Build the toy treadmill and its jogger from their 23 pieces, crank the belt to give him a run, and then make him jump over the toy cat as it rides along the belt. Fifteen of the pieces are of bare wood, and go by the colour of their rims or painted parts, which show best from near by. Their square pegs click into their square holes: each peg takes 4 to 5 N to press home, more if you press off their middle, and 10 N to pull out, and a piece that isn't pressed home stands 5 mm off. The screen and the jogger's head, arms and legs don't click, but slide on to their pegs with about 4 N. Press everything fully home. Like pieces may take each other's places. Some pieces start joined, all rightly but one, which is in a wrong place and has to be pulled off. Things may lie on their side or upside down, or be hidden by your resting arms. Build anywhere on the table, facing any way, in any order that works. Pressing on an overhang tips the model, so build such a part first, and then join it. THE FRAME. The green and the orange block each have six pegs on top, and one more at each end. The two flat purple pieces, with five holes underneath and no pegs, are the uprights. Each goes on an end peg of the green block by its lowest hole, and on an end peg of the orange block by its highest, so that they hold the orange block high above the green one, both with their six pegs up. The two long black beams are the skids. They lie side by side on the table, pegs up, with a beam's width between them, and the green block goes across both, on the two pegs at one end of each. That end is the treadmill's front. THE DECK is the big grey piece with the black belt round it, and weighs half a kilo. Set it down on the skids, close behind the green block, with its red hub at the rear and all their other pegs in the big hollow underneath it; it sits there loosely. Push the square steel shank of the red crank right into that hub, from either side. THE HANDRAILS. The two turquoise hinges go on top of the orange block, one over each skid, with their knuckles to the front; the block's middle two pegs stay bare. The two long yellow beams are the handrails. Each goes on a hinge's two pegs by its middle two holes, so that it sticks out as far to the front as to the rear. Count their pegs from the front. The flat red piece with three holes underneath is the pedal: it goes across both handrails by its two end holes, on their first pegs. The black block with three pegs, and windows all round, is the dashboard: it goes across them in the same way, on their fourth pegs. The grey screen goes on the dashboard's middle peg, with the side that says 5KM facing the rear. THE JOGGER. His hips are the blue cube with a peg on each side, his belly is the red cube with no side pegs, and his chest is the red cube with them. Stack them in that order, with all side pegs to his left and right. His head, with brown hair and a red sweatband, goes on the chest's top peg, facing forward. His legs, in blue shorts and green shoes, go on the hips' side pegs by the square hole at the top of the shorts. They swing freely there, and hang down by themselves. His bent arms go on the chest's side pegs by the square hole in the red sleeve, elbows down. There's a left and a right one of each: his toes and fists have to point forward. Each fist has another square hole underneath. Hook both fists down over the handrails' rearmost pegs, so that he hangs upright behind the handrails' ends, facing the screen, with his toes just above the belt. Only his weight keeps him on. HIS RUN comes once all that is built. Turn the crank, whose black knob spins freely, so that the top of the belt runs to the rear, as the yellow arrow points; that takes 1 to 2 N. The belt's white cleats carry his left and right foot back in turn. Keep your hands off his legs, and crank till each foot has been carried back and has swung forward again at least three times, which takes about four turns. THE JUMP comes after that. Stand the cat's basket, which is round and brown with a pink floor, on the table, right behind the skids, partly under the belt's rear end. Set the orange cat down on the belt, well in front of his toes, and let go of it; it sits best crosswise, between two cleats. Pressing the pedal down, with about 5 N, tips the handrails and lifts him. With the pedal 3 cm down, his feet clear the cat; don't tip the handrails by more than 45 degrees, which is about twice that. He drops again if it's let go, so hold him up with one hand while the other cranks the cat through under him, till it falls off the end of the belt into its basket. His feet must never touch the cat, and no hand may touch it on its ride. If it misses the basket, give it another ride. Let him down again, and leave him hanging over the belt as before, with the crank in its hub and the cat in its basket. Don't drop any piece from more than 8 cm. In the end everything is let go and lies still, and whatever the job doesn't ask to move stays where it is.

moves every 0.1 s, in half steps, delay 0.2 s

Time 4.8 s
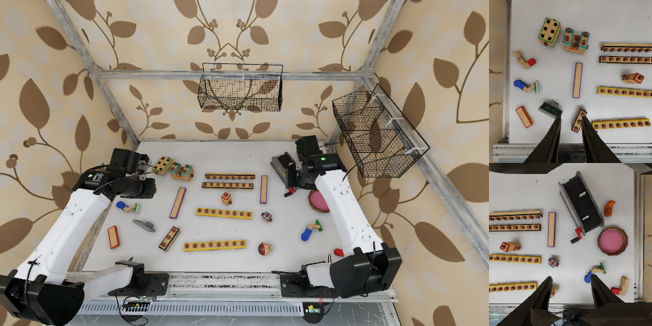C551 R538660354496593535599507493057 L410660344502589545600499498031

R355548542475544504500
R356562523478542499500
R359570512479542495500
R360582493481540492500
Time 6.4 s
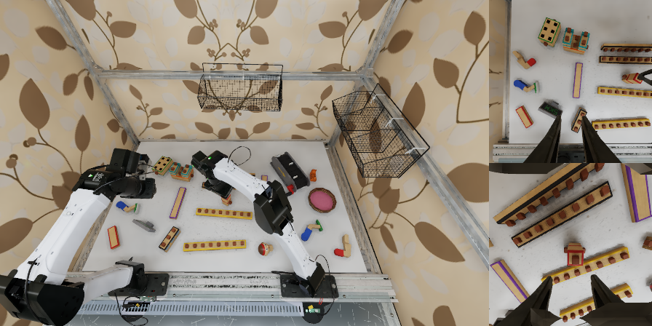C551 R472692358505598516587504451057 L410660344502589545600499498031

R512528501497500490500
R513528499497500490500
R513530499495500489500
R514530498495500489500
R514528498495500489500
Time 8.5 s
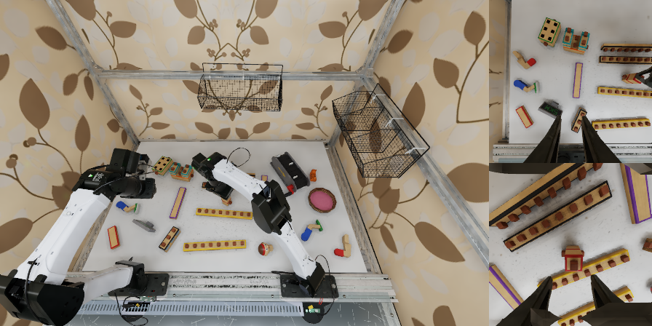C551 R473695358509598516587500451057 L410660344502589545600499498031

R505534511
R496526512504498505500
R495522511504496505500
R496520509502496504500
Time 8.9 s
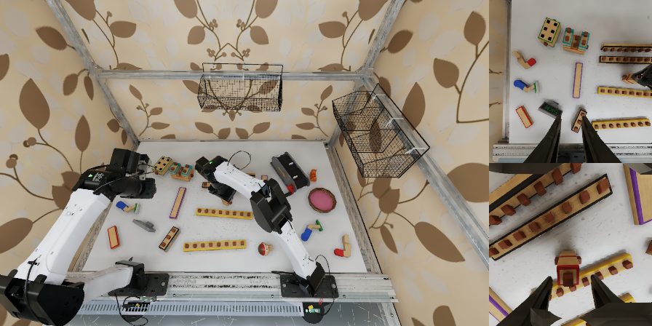C551 R476702358511598514586498449057 L410660344502589545600499498031

R495514511502496504500
R494514508
R497518505
R499522502
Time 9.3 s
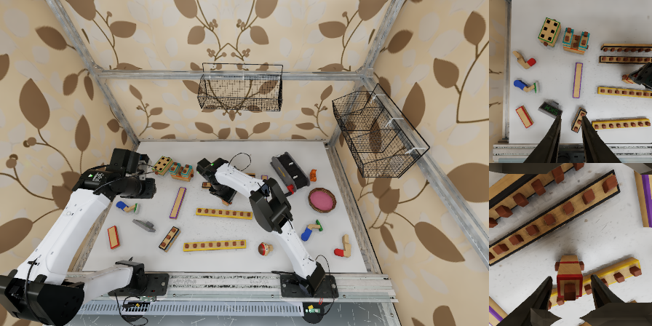C551 R476705360510598515586499449057 L410660344502589545600499498031

R499518502
R499512502
R497508500
R497506500500496500460
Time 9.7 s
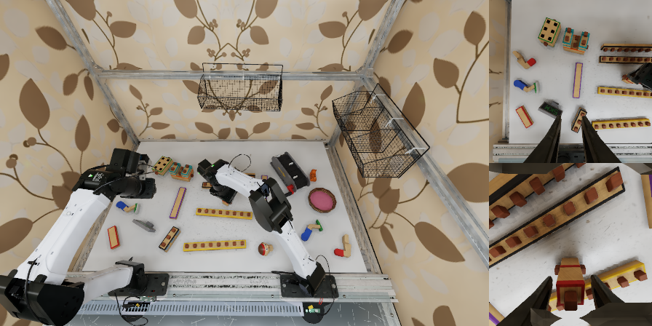C551 R476707360509598515586500449057 L410660344502589545600499498031

R498506499500496500460
R498506499500496500470
R500506497498496499478
R500506497498496499478
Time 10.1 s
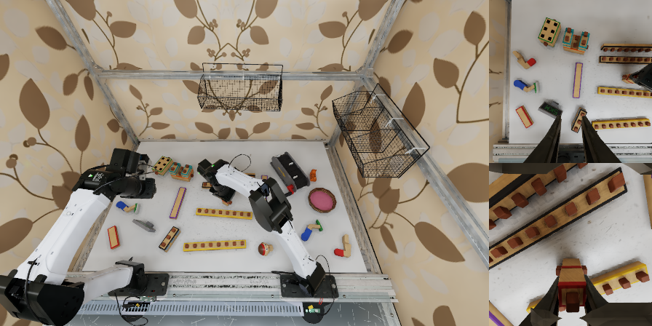C551 R476707360509598516586500449031 L410660344502589545600499498031

R500506497498496499478
R500506497
R500506497
R500506497
R500506497
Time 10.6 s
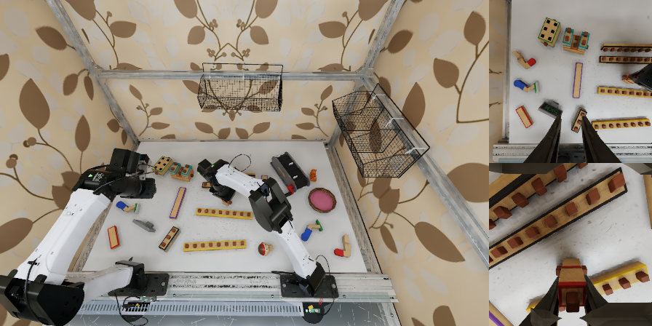C551 R476707360509598516587500450031 L410660344502589545600499498031

R500506497
R500506497
R500506497
R501506498
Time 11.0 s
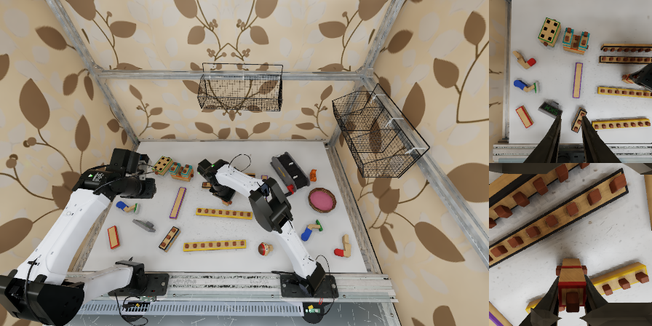C551 R476707360509598516587500451031 L410660344502589545600499498031

R501506498
R501506498
R501506498
R501506498
R500506497
R500506497
R501506498
R501506498
R501506498
R500480497 L500502500500500500540
R500454497 L500500500500500500540
R498410499 L500502500500500500530
R499370502 L500502500500500500510
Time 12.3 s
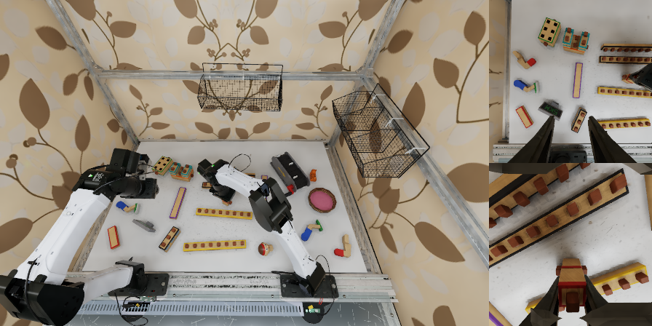C551 R476707360509598515587499451031 L410660344502589545600499498060

R489348502507506525490 L520504520507494483505
R486354492509510543490 L541508539514488463500
R483358478509510563490 L564508558521484443500
R469330488518512582490 L580506567525484427500
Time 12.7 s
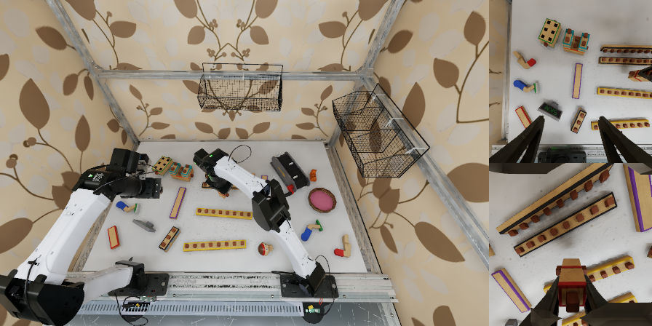C551 R473692362504598517587505451031 L411661345505588548600495501080

R458310497528510596490 L591490569528484416500
R446304501532506604490 L595476570528486409500
R442322498533500605490 L595460563527492404500
R441336500535494603490 L595450556525498403500
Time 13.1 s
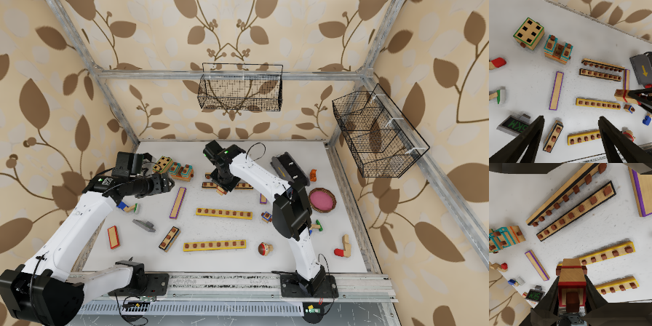C551 R473675358473594522577535447030 L422664353528578556592461507080

R443352501537488600490 L592442536521506402500
R446356501541484598490 L590432522519514401500
R452360495546480594490 L584426499514524402500
R458362490548478591490 L581420479511534405500
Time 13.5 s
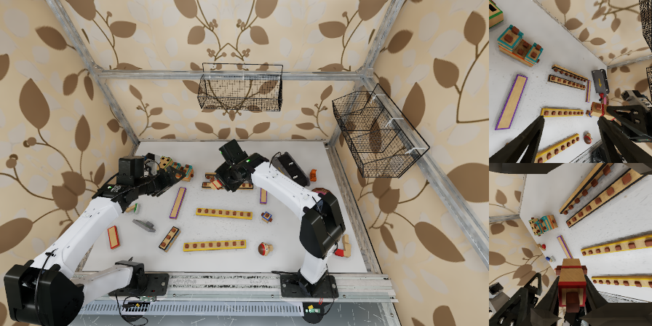C551 R470667356444578529561562451030 L433662358553558562570429507080

R468366482552476586490 L576420449507546411500
R477368477554474583490 L569422424503556416500
R492370460555472578490 L558434394499566428500
R501368447559468576490 L552444372497574439500
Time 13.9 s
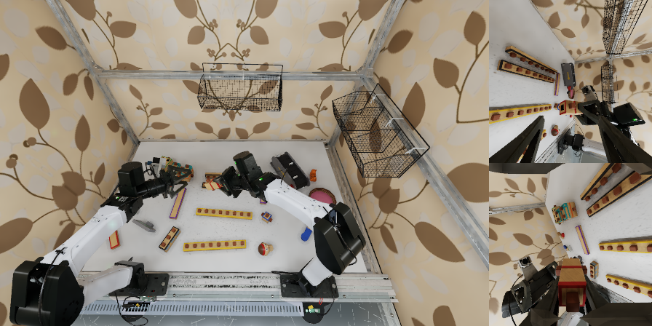C551 R468666353422553532540583461030 L444657355580528554532405502080

R515368427561466573490 L560454398500560458500
R524368414565466571490 L569460431506544475500
R518370434557472555490 L554468462509528487500
R506370457547480544490 L526484484506514492500
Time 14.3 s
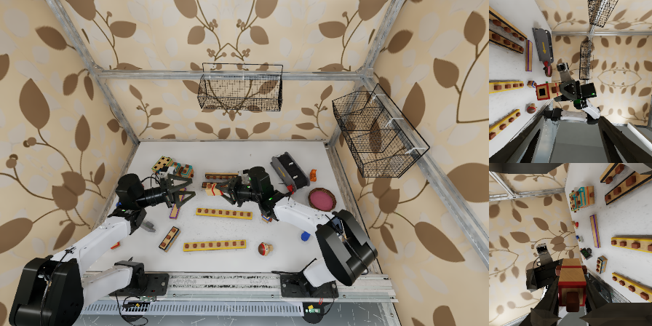C551 R471666344407524528518596478031 L454651340597503526503400502080

R498376479540486533490 L505492496505504496500
R500394483530490526490 L501496498
R502410484525492520490
R503418485522494518490
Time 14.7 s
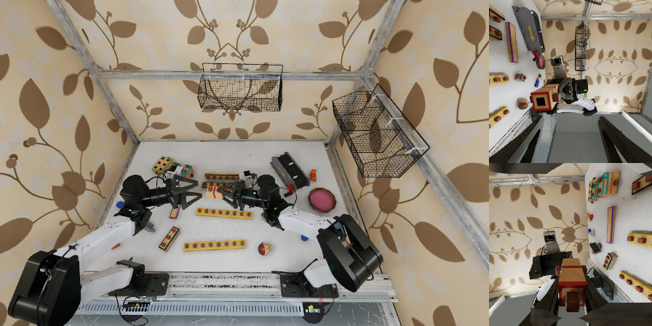C551 R472660341404511525509599489031 L458649338598500521500400500080

R503420485522494518490
R503422485522494518490
R503422485522494518490
R503424485520494517490 L502504497
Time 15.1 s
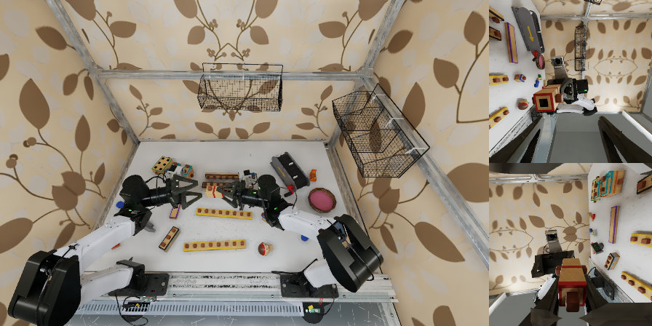C551 R472659341404510525508599490031 L458649338598500521500400499080

R503426485520494517490 L501504496
R503426485520494517490 L500504497
R503426485520494517490 L500504497
R503426485518494516490 L500504497
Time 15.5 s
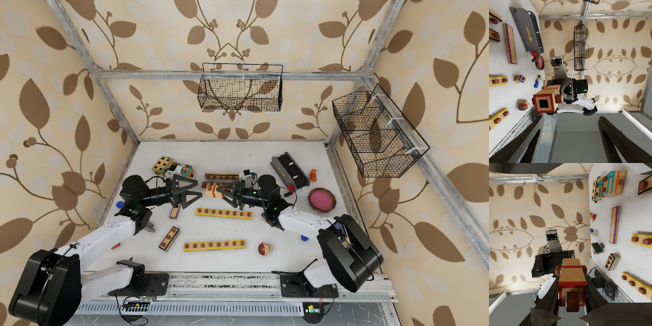C551 R472659341404509525507599491031 L458648338598499520499400498080

R503426485518494516490 L500506497
R504434488517494514490 L501506498
R501444491515496513490 L501506498
R500448493514496512490 L501506498
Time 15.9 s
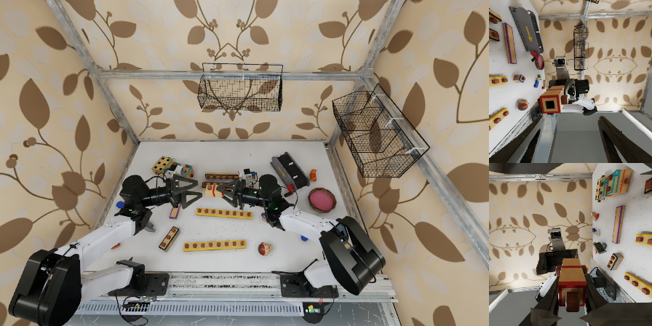C551 R472656340403507524505600493031 L458648338598499520499400498080

R502450494514496512490 L500504497
R502452494513496509490 L500504497
R502454494513496509490 L498504499
R502454494513496509490 L500504497
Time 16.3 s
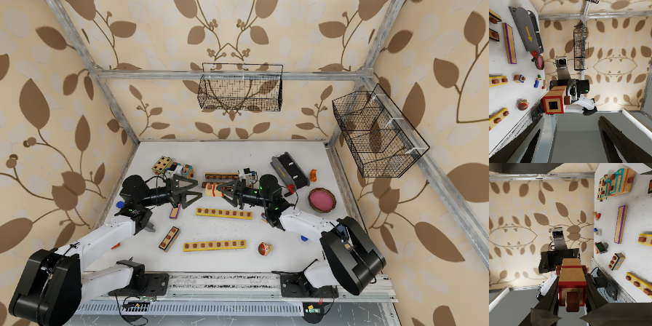C551 R472655340403506524505600494031 L458649338598499520499400498080

R502454494513498509490 L500504497
R502454494513498509490 L500504497
R502454494513498509490 L500504497
R502454494513498509490 L500504497
R502454494513498509490 L500504497
R501456496511498508490 L501504498
R500466497510498507490
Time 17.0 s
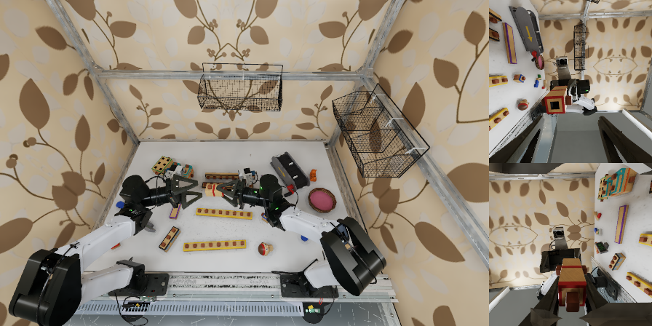C551 R472654339403505524504600495031 L458649338598499520499400498080

R498476499507498505490
R497484500
R497486500
R497486500
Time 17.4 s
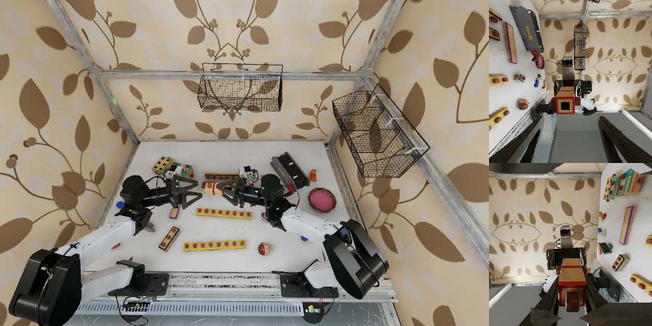C551 R472651339403502523502600498031 L458649338598499520499400498080

R497480500504498505490
R494474501505496506490
R494476501504496505490
R496482502
R496492502
